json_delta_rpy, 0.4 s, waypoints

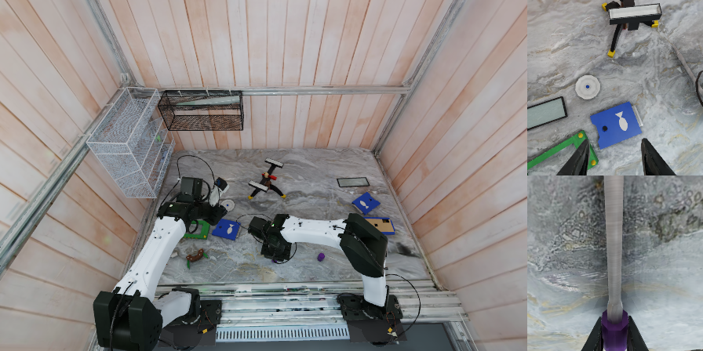R 174 12 21, -2 2 -100, -24 -97 -1, 20. L 299 213 177, 49 -35 -79, -58 -81 0, 47. Camera -117 59 880, 63 -1 -78, -2 -100 0

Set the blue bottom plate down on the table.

{"right": {"position": {"x": -1.2, "y": -4.2, "z": -4.8}, "rotation": {"roll": -0.8, "pitch": 0.7, "yaw": -0.1}, "grip": 0.07}, "left": {"position": {"x": -0.5, "y": -0.1, "z": 0.2}, "rotation": {"roll": 0.0, "pitch": 0.2, "yaw": 0.2}}}
